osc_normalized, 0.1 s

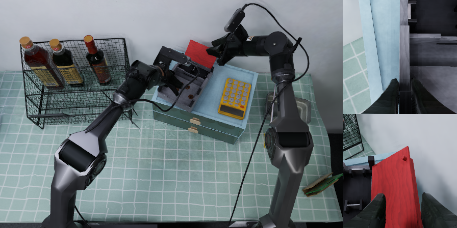R 557 -144 271, 45 66 -60, 84 -54 4, 29. L 484 2 205, 51 -28 -81, -49 -87 0, 8. Camera -1 1 937, 43 -1 -90, 0 -100 1

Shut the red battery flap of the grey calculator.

[0.002, 0.001, -0.034, -0.006, 0.002, 0.001, 0.00, 0.000, 0.000, 0.000, 0.000, 0.000, 0.000, 1.00]
